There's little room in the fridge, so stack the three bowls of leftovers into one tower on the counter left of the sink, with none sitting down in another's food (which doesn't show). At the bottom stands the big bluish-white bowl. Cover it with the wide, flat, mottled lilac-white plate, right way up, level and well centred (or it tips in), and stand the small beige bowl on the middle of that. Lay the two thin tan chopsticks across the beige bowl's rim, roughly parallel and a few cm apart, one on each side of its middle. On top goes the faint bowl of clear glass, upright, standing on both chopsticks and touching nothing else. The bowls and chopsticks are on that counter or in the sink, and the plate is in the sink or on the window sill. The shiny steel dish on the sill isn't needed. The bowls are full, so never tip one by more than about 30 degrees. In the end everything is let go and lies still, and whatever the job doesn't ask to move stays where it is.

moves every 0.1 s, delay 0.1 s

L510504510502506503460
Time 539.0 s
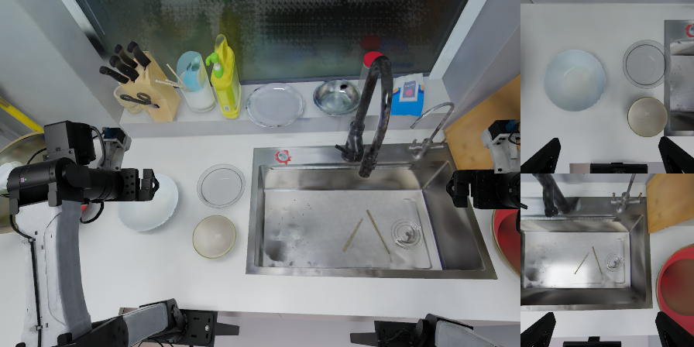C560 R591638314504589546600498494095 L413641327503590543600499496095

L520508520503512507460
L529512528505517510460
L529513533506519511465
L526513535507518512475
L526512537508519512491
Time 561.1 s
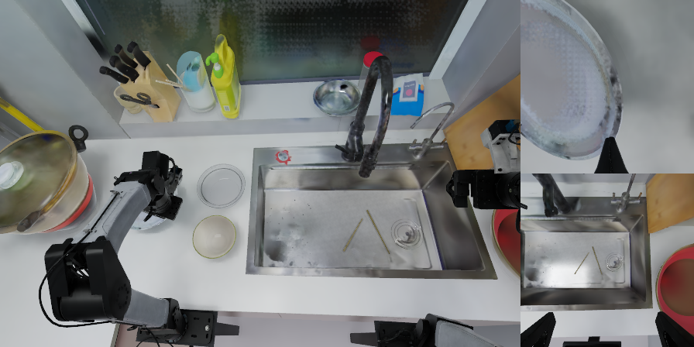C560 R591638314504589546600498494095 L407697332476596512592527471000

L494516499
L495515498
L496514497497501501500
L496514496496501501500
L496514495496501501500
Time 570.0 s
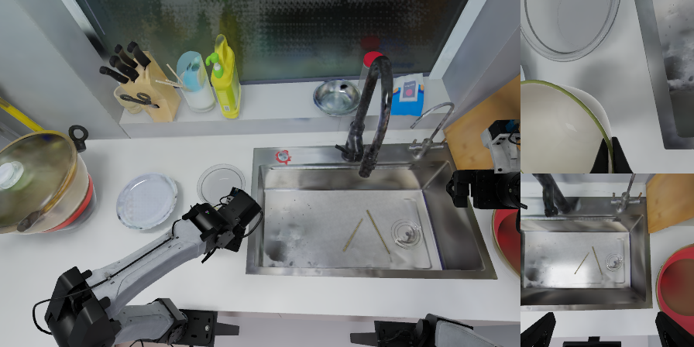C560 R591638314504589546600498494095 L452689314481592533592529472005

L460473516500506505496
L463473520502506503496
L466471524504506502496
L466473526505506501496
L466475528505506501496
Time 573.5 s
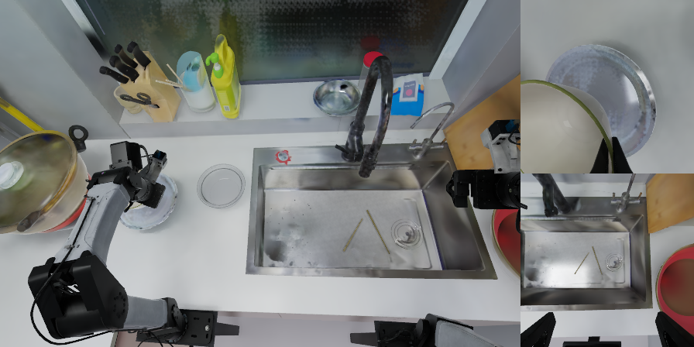C560 R591638314504589546600498494095 L399684342480592533589531468005

L499497499
L500497499
L500498499
hold
hold
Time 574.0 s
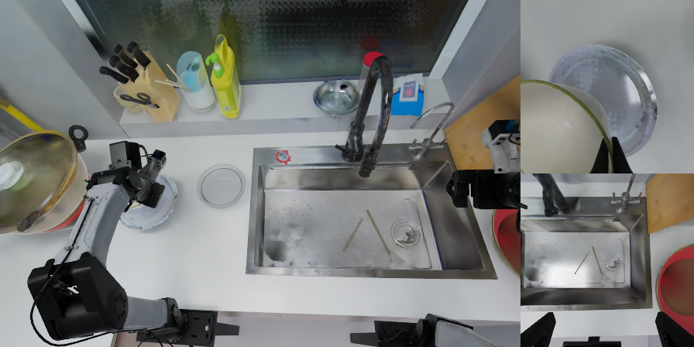C560 R591638314504589546600498494095 L399684342479592533589532468005

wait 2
L501509500497500500496
L501516502495500500496
L501521502494500500496
L501524503493500500496
L502524502494500500496
L502521502496500500496
L501519502
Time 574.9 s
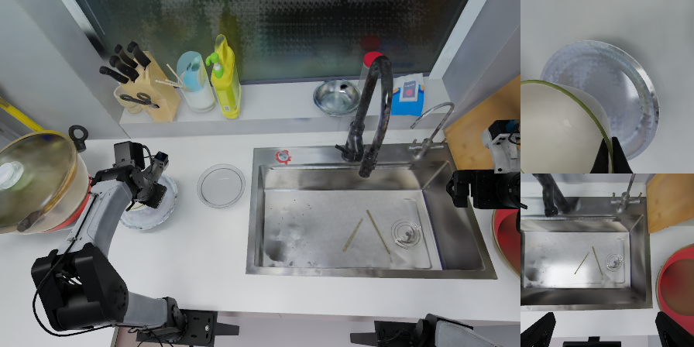C560 R591638314504589546600498494095 L399687342479593529589531467005

L501521501
L501525499497499500496
L502528496496499499496
L502525495495500499496
L502521496496500499496
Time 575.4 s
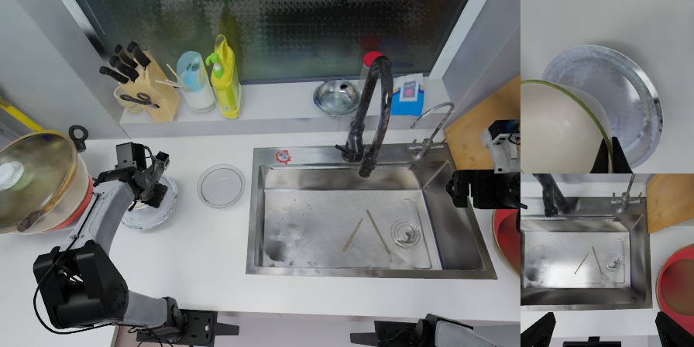C560 R591638314504589546600498494095 L399689343478593531589532467005

L502518497496500499496
L502518496496500499496
L502518495495500499496
L502518495495500499496
L502516495496500499496
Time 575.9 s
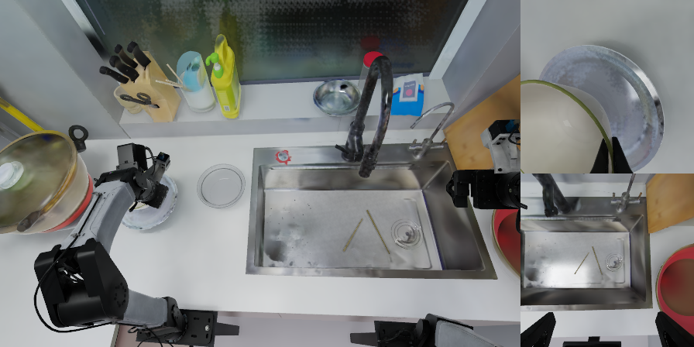C560 R591638314504589546600498494095 L398691344478593530589532467005

L502510496
L502503499
hold
hold
hold
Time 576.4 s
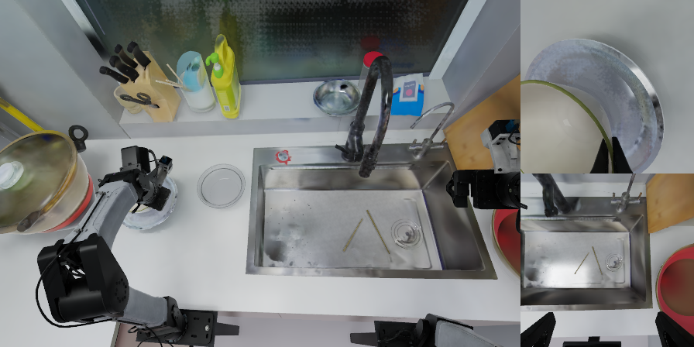C560 R591638314504589546600498494095 L399694343478593528589531467005

hold
L501501499499500500528
L501501499499500500528
L501501499499500499520
L500502497
L500502497
L500502497
L504489493
L507475489
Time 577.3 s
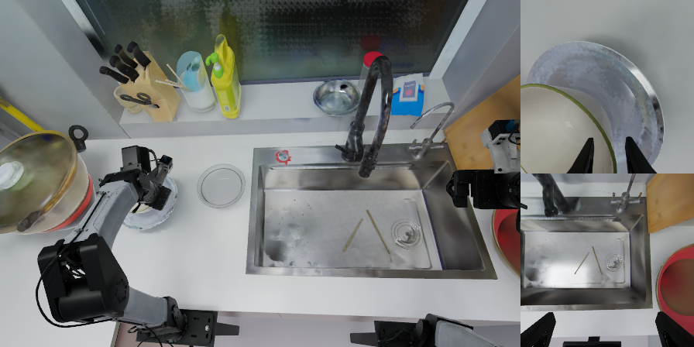C560 R591638314504589546600498494095 L399694343478593529589531467031

L508466488
L508459489
L519465487502501498500
L531474483501503496500
L541485482501504495500
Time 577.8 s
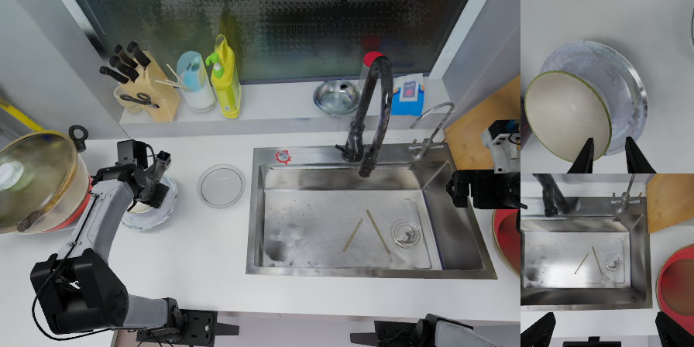C560 R591638314504589546600498494095 L403684340479594528589530466031

L544491483501503494500
L544498484501502494492
L543505484500501494492
L542508485501500494495
L541508488502500494500
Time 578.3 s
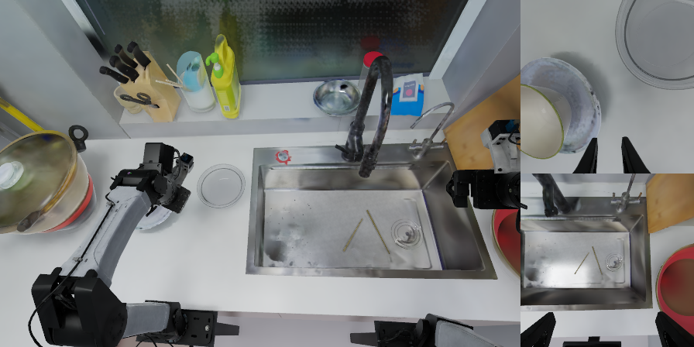C560 R591638314504589546600498494095 L421683336486594530588526459024

L541507491503500494500
L541507494504500494500
L542508495504500494500
L541510496504499494500
L541512497503499494500
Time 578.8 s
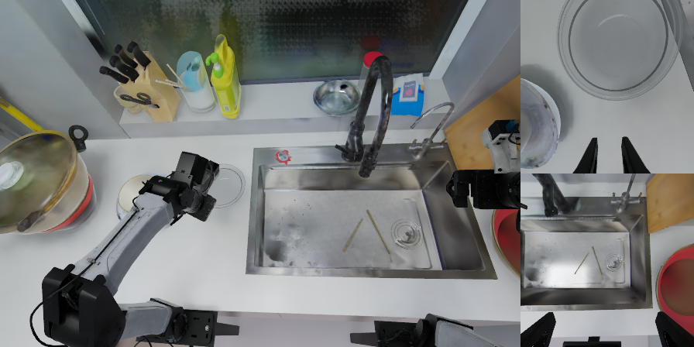C560 R591638314504589546600498494095 L439687333493594532587521456024

L540516498502499494500
L540518498502499495500
L540519497502499495500
L540518498502500495500
L540518499503500496500
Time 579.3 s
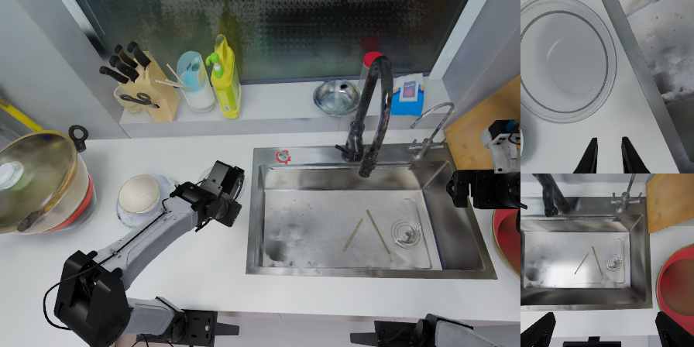C560 R591638314504589546600498494095 L456693331500594534587516453024

L539518500503499496500
L540518500503499496500
L539518501503499495500
L540517503504500495500
L541515505505500495500
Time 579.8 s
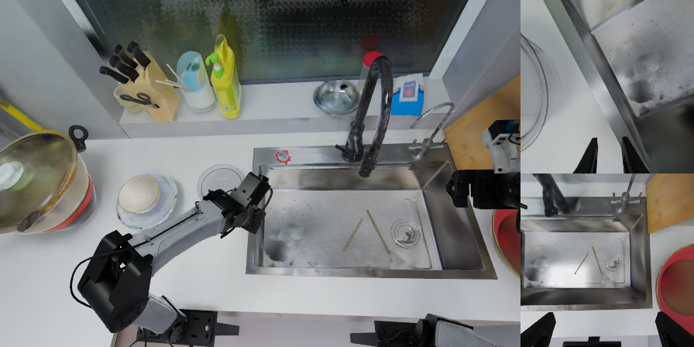C560 R591638314504589546600498494095 L472702329505594533586513450024

L543513506505500494500
L544512507505500494500
L544513507505500494500
L544514506505500494500
L544516505505500494500
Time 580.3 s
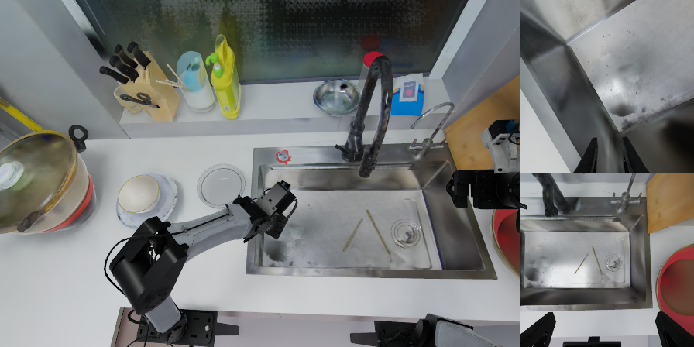C560 R591638314504589546600498494095 L488710328510593534585510448024

L543516505505500495500
L544516505505500495500
L543516505504501495500
L542517505504501495500
L541518505504501495500
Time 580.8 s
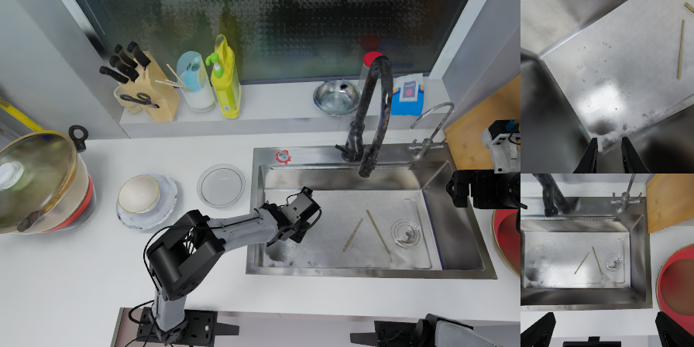C560 R591638314504589546600498494095 L504719328516592536583507445024

L542519504504500495500
L542520503504501495500
L542521503504501495500
L540522504504501496500
L539523504503500496500
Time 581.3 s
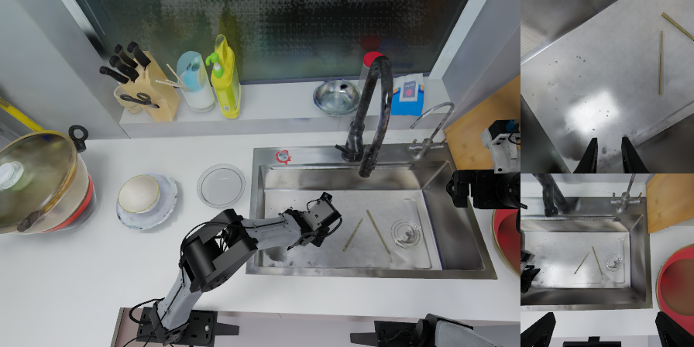C560 R591638314504589546600498494095 L520728328521591537582504443024

L539523503503500496500
L538524502503500496500
L537526501503501497500
L536527501503501497500
L535529502503500498500
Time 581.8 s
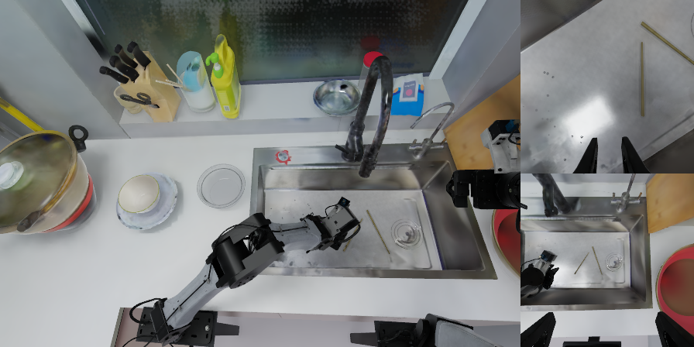C560 R591638314504589546600498494095 L535739328526589537581501441024

L533529502503500498500
L530529501
L523528500
L517525500
L511522500
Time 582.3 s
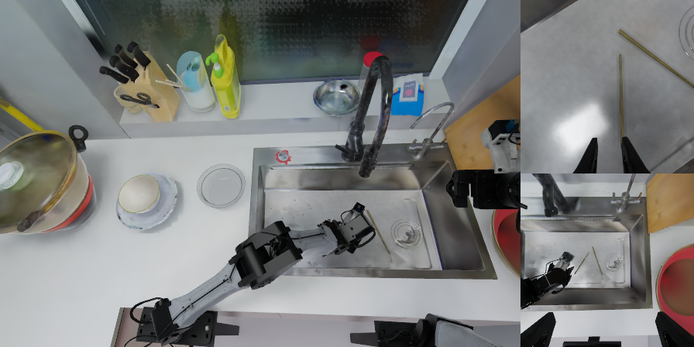C560 R591638314504589546600498494095 L549750328530587539580499440024

L506519500501499503500
L504517500501499503500
L502515500
L502514499
L501514499
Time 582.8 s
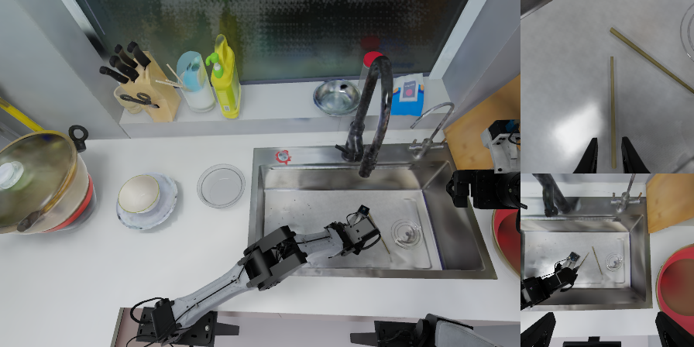C560 R591638314504589546600498494095 L553755328530587539580499441024

L501514499
L500512500
L499511500
L499510500
L498508500
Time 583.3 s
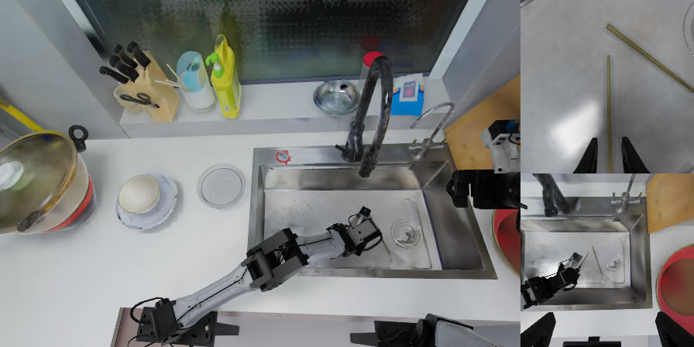C560 R591638314504589546600498494095 L555758328529588538581499441024

L498507500
L497506500
L497506500
L497506500
L497506500
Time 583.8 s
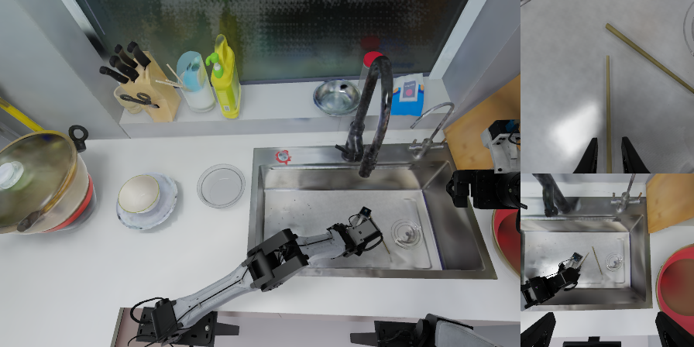C560 R591638314504589546600498494095 L555758328529588539581499441024

L498506500
L498504500
hold
hold
hold
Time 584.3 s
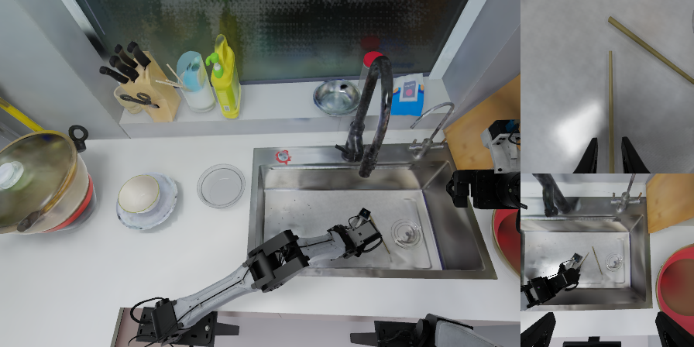C560 R591638314504589546600498494095 L554760328527588539581502441024

hold
L500502499
L500504498
L500506498
L499508497
L499511497
L499511497
L499512497
L499512496500499499500
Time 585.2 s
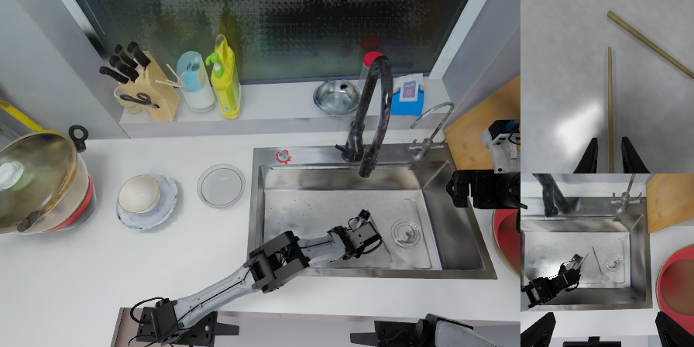C560 R591638314504589546600498494095 L554762327527588540581502441024

L499510497
L500510498
L499511499
L498512499
L498512499
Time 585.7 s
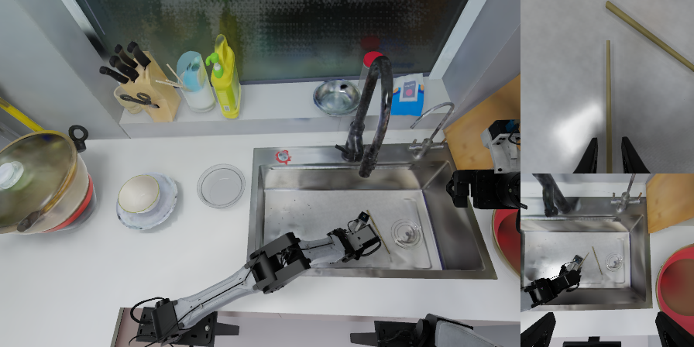C560 R591638314504589546600498494095 L554765327527588540581502441024

L500511500
L501509500
L500512500
L498515498
L497515498
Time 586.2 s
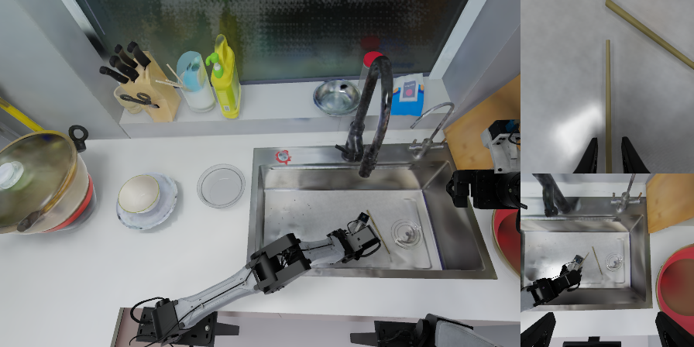C560 R591638314504589546600498494095 L555766327528587541581502441024

L495515497
L493515496
L492515495498500502500
L500500500500500500500
hold
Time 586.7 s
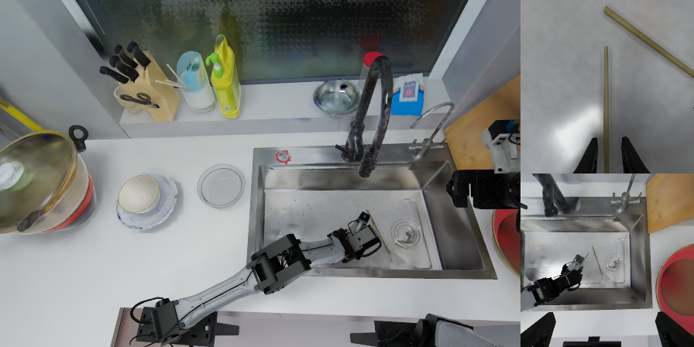C560 R591638314504589546600498494095 L556766328529586542581501442024

hold
hold
L499501500500500500490
L499502500500500500490
L500502499500500500480
L500502499499500500485
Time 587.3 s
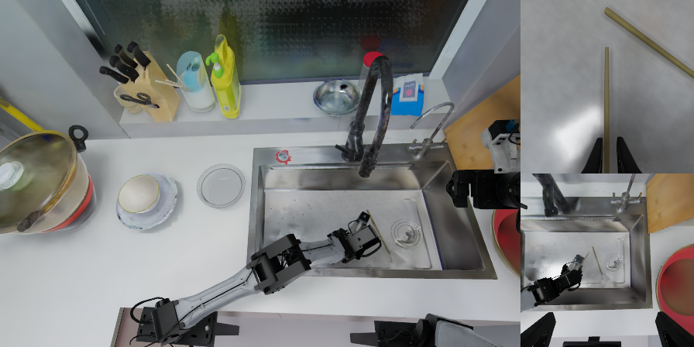C560 R591638314504589546600498494095 L556766328529586543581502442010

L500502499
L500502499
L500502499
L498487499
L496472499
L481453501
L470434504
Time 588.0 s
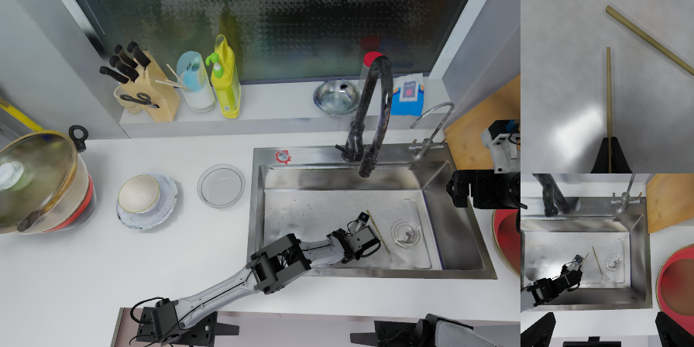C560 R591638314504589546600498494095 L554766327528586542581502442004

L467417508501500497496
L491423517504500491496
L495419523506500489496
L486423520506499490496
L466423514504498494496
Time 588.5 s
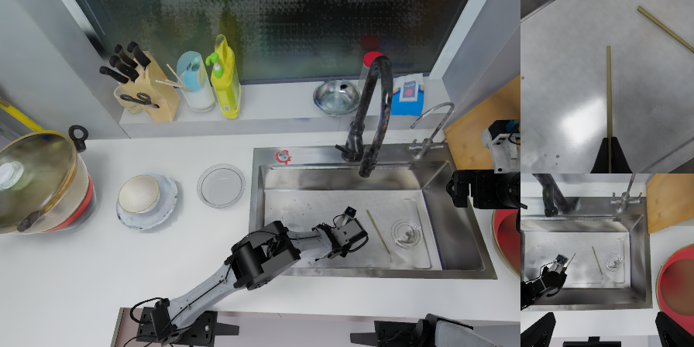C560 R591638314504589546600498494095 L538749326523589539582504443004

L479434514504498493496
L480431517505498492496
L473433515505497493496
L455432512504496495496
L451426515504495495496
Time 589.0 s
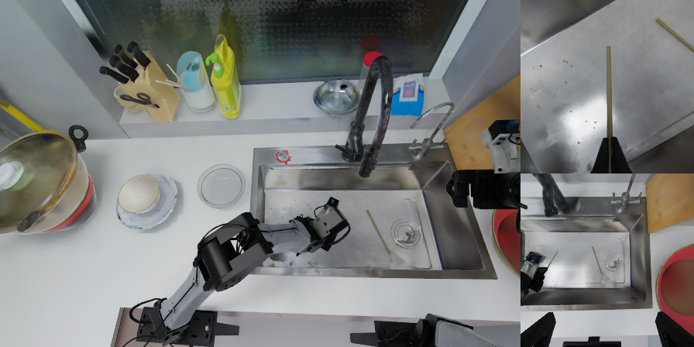C560 R591638314504589546600498494095 L523732327522589540584503447004

L458431515505495494496
L464441512505496495496
L465453508504497497496
L463460506502497498496
L461460507502496498496
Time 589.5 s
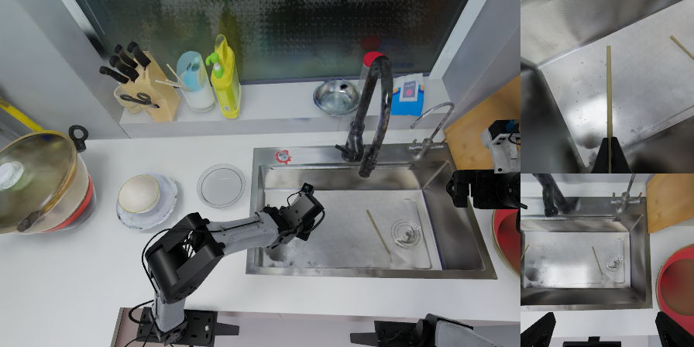C560 R591638314504589546600498494095 L506714330521587544588502453004

L462457508503496497496
L462457507504496497496
L462459506504497498496
L460462505503497498496
L458464505503496498496
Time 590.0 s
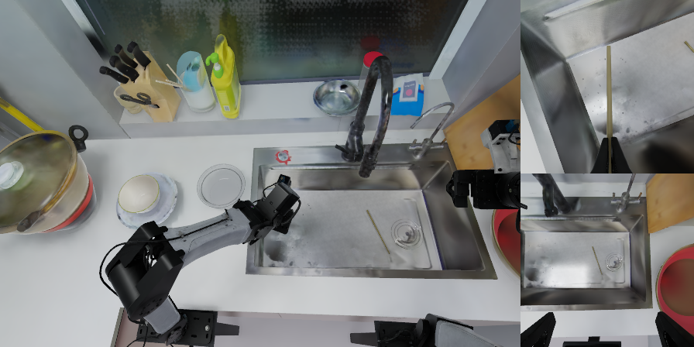C560 R591638314504589546600498494095 L491703332519587545592501460004

L457465504503496499496
L457466504503496499496
L458467504503497499496
L457469503503497499496
L456471502503497499496
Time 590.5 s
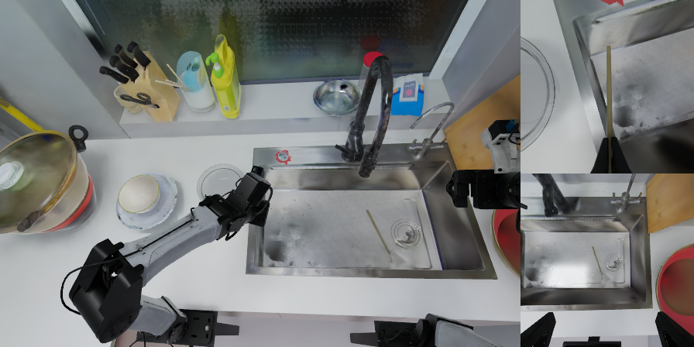C560 R591638314504589546600498494095 L475694334515587547595501468004

L456472501503497499496
L456473501503497499496
L457474501503497499496
L457476501503497499496
L457477501502497499496
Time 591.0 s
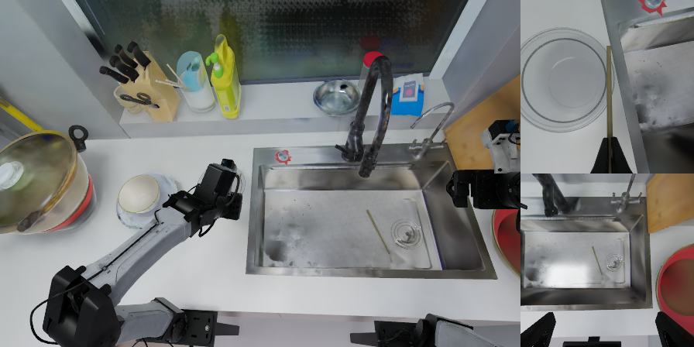C560 R591638314504589546600498494095 L458686336511587548597500477004

L456479500503498500496
L457479500503498500496
L458478501504498499496
L458478502504498499496
L458479503505498499496
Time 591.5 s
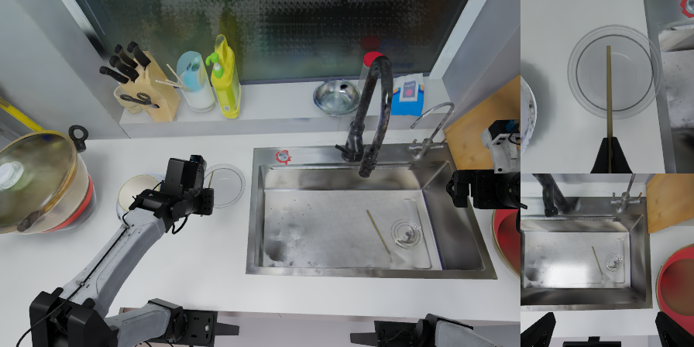C560 R591638314504589546600498494095 L439683336506588547599500486004

L460477504505499500496
L460475506507499500496
L461474507507499500496
L460476507508499500496
L460478507507499500496
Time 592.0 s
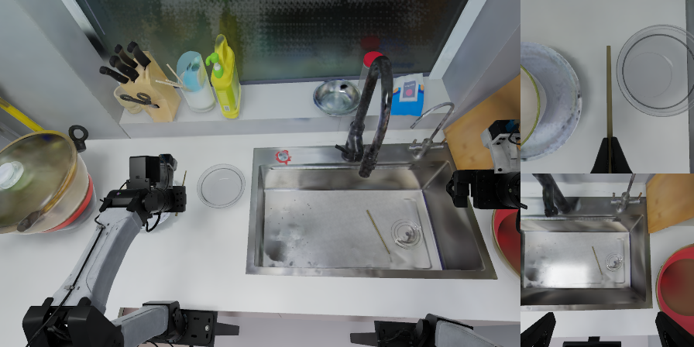C560 R591638314504589546600498494095 L421681337502589546600500496004

L460481508507498500496
L460484509506498501496
L460487510506498501496
L459489510506498501496
L459489511507498501496
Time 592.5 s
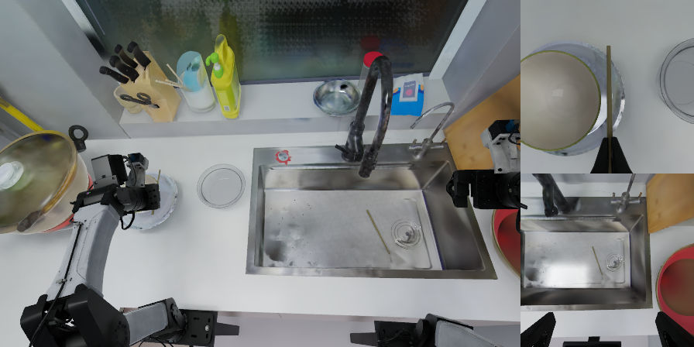C560 R591638314504589546600498494095 L403680338499589546600499505004

L463489511507498502496
L473487512508499502496
L478487512509500503496
L480488512509499503496
L479488511508499503496
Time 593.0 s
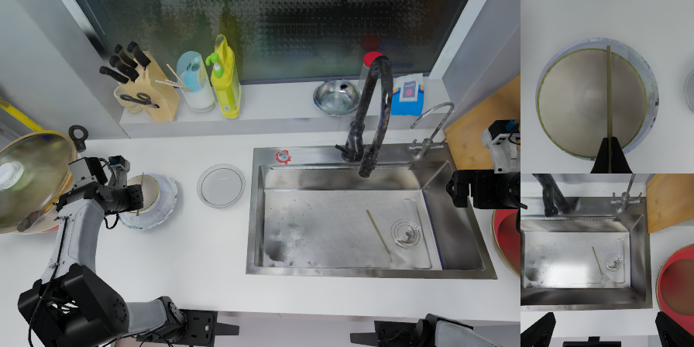C560 R591638314504589546600498494095 L390683339497589545599498512004

L481488511508499503496
L484487511508499503496
L487485510508500504496
L488485510508500504496
L488486509508499504496
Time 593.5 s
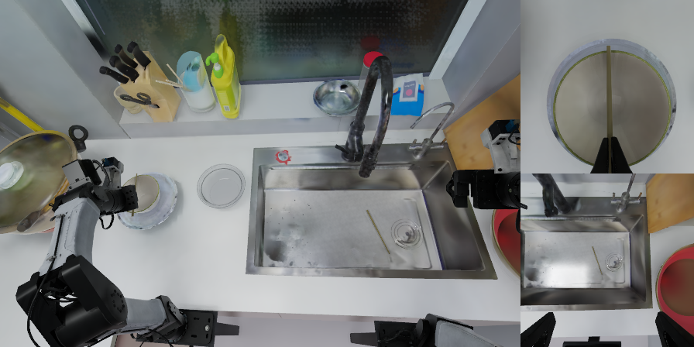C560 R591638314504589546600498494095 L385685339495589545599497515004

L487487509508498503496
L487489509507497503496
L490489507507498503496
L492487507507499503496
L494486506507499503496
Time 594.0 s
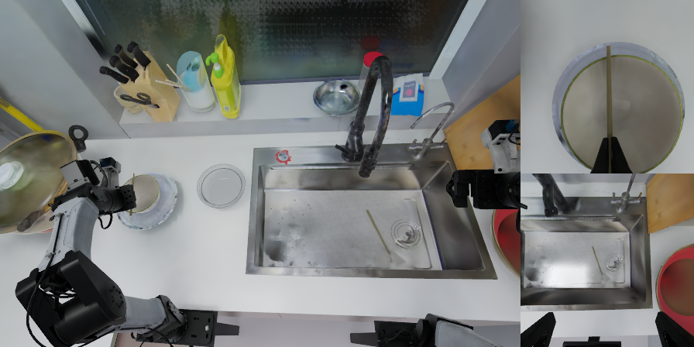C560 R591638314504589546600498494095 L383686340494589546598498517004

L494486505506499503496
L495486504506499503496
L495487504506499503496
L495487503505499503496
L496488502505500502496
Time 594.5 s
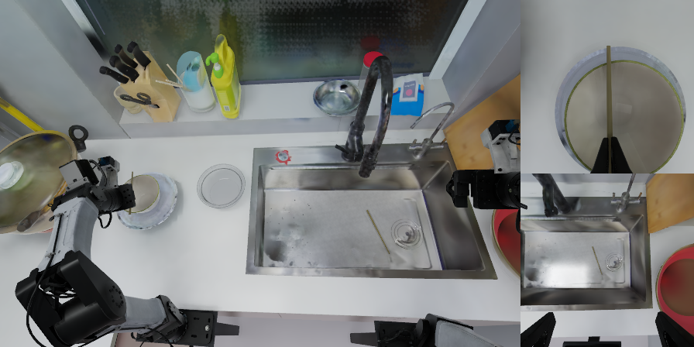C560 R591638314504589546600498494095 L382685341493588548598499518004

L498491501503500502496
L500494500
hold
hold
L502501500
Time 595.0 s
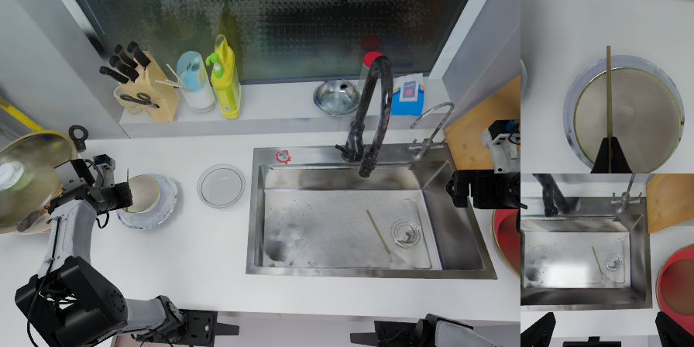C560 R591638314504589546600498494095 L381682342491586551598500518004

L502501500
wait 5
R499514503500499500460 L500508497
R498529506500498500460 L500515495
R497541508500497500460 L500518496
R496540512503497499468 L500516499
R497535516506497499478 L498509503
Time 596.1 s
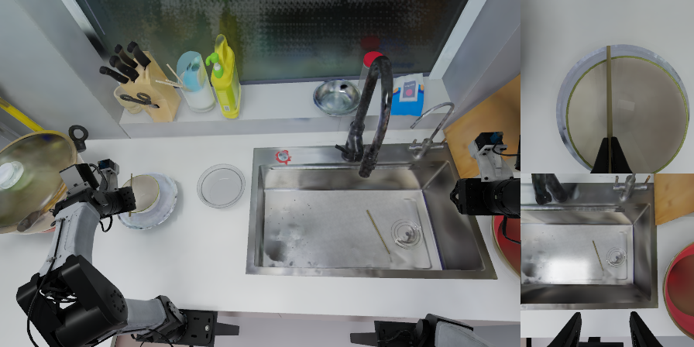C560 R590650314503591541600499495039 L382687340492587549598499519004

R497533517507496498493 L498508504
R498533518507496498500 L498506503
R497534519507496499500 L499505503
R497534519507496499500 L499504502
R496534519507496499500 L499504502
